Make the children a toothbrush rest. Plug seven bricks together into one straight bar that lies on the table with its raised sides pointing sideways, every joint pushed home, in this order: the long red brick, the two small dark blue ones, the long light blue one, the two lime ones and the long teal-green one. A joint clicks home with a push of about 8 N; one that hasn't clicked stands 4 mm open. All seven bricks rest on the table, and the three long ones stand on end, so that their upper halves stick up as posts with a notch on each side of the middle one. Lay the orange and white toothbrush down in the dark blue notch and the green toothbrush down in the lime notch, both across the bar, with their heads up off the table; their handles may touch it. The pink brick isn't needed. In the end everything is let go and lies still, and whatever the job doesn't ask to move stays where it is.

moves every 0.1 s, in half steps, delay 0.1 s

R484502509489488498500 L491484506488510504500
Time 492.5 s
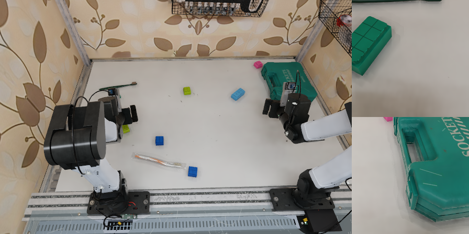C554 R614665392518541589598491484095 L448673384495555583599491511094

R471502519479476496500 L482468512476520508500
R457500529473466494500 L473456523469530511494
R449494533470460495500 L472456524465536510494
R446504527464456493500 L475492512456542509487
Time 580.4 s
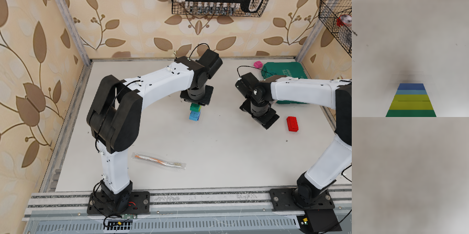C554 R591672374532591528564501423087 L526650379515590541595499468031

hold
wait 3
R517490497500488500500 L479478498499490502490
R533482493501476498500 L462454496499482502490
R533478493501476498500 L457450496499480502490
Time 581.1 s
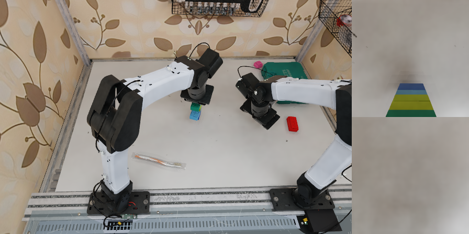C554 R591672374532591528565500424087 L526649379515590541595499468031

R532476499503470502493 L430462490501476503490
R533486500503468502493 L403470486501472503490
R540494493501464503500 L383474485501468503490
R541494496501462503494 L378480484501466503490
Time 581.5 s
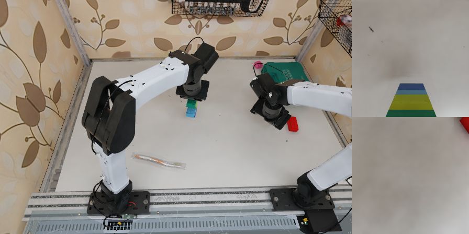C554 R600670371531590531572499431081 L522645379512590541597498475031

R532494502502458504494 L382490482499468504490
R530496505502456504500 L386498480499470504490
R512496508504466505500 L417500481499478504490
R513494509504466505494 L417500481499478504490
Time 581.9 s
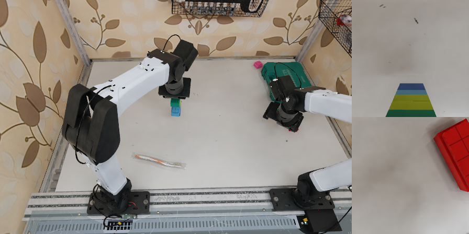C554 R611670368527590533582496442076 L504642378506590543600498491031

R516494508504464505494 L411498482501476503490
R528496504503460507500 L393500480501472503490
R516494508506468506500 L417496484501478503490
R512494511506464506494 L423494482501480503490
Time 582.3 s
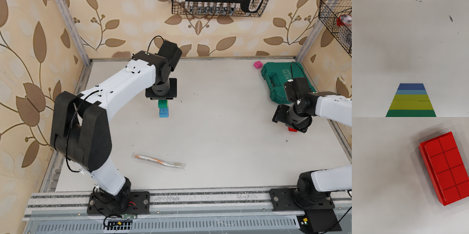C554 R616670366524591534587496451071 L493643377501590543600499500031

R514494512506462506494 L420500480501480503490
R529494507506460506500 L401504475498476503490
R515492510508466506500 L421500479501480503490
R511490512508462506494 L428500479501482503490
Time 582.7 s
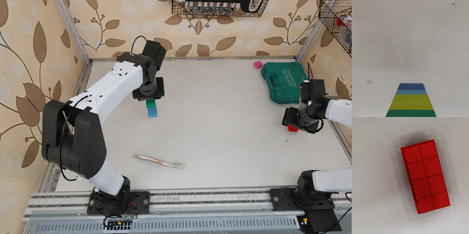C554 R624671364518592535593496462065 L480642377495590543599499513031

R514490512508460506494 L423506475499482502490
R525492509508460506500 L413510476498480503490
R517492511509466504500 L427506480499482502490
R496490517509472504500 L447514482500488500490
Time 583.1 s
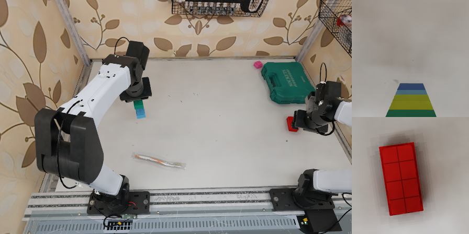C554 R630671362514592536596496473060 L468643376490590542597499524031

R483488522511478505500 L462522482500490500490
R483488522511484505500 L462526482500490500490
R484488521511488505500 L467522485502490501490
R487488520511492505500 L472514488503492499490
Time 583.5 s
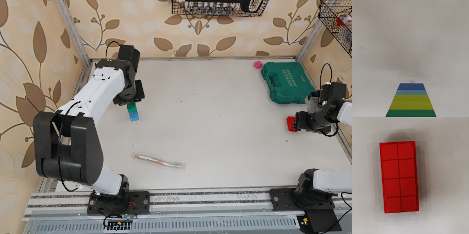C554 R631671362511592537598496480060 L463646375488591540596500529031

R487488520511492505500 L476510489503492499490
R489490517509494504500 L477508487503492499490
R492494512507496504500 L478510486503494499490
R496496507 L478512486502494501490
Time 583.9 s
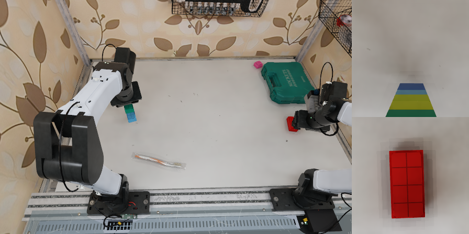C554 R630670364508591541599499483060 L459648375486591540595500533031

R498498503 L478512486502494501490
L484506487
L489504488
L492502487
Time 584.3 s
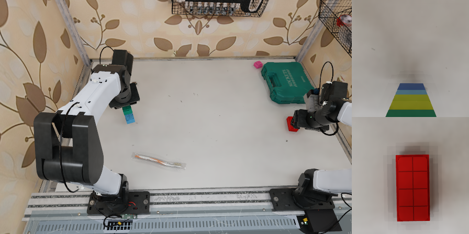C554 R629670365507591542599500484060 L457650374486590540594500534031

L492502487
L491502484
L491502484
L493500486
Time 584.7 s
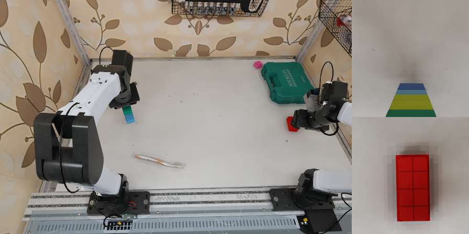C554 R629670365507591542599500484060 L457650374485590541594499535031

L496498492
L496500495
L498504496
L498504496
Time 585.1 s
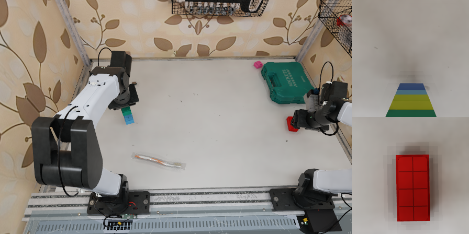C554 R629670365507591542599500484060 L457649373485590541594499535031

hold
hold
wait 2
R504516522
R510530540498498499500
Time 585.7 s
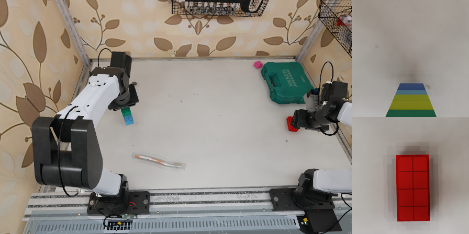C554 R629670365507591542599500484060 L456650373485590541594499535031

R510530543
R511528545504496498500
R510522543509496497500
R510522543509496497500
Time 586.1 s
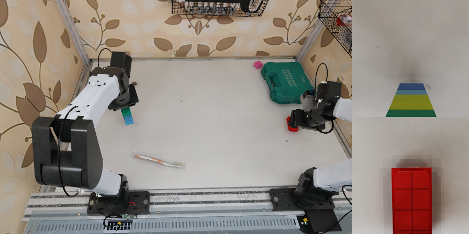C554 R630676369506592539599500485060 L456650373485590541594500535031

R508522534507498497500
R506520528506498499500
R504518519
R503518514
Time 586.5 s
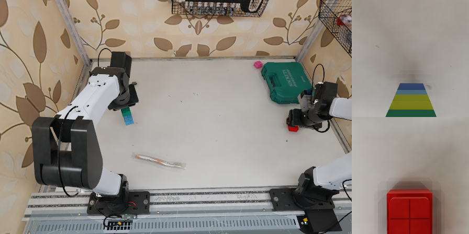C554 R631679373506591540599500486060 L456650373485590541594500535031

R501520510
R498524506
R499528502
R498526496
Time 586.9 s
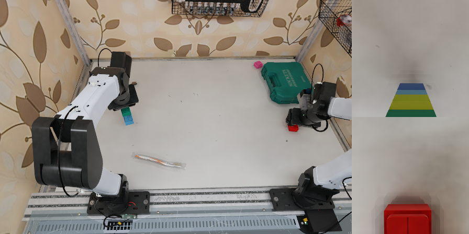C554 R632681375507590542599499486060 L456650373485590540594500535031

R497522493
R494518494
R494516494
R496516492
